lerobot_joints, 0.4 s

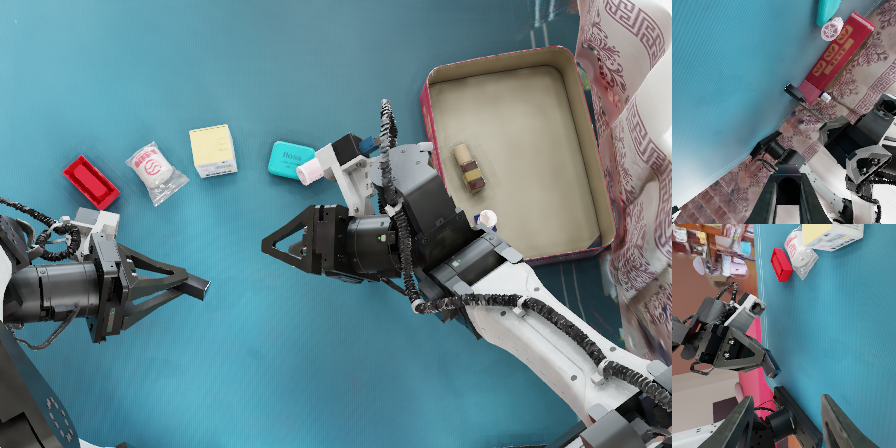R joints 32 86 42 2 -43 55, 253 60 137, 11 86 -49, 0 -49 -87, 48. L joints 26 101 52 -74 58 4, 230 183 109, 11 -89 -45, 59 -31 75, 15. Camera 60 19 1058, 23 -1 -97, -6 -100 0
{"right_j1.pos": 31.5, "right_j2.pos": 86.3, "right_j3.pos": 42.3, "right_j4.pos": 2.1, "right_j5.pos": -43.0, "right_j6.pos": 55.3, "right_grip.pos": 51, "left_j1.pos": 25.6, "left_j2.pos": 100.9, "left_j3.pos": 51.7, "left_j4.pos": -73.9, "left_j5.pos": 57.8, "left_j6.pos": 4.2, "left_grip.pos": 16}

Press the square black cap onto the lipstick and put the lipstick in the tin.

{"right_j1.pos": 36.4, "right_j2.pos": 96.0, "right_j3.pos": 44.9, "right_j4.pos": 21.6, "right_j5.pos": -49.5, "right_j6.pos": 45.0, "right_grip.pos": 50, "left_j1.pos": 26.9, "left_j2.pos": 101.9, "left_j3.pos": 52.7, "left_j4.pos": -76.3, "left_j5.pos": 68.1, "left_j6.pos": -31.0, "left_grip.pos": 0}
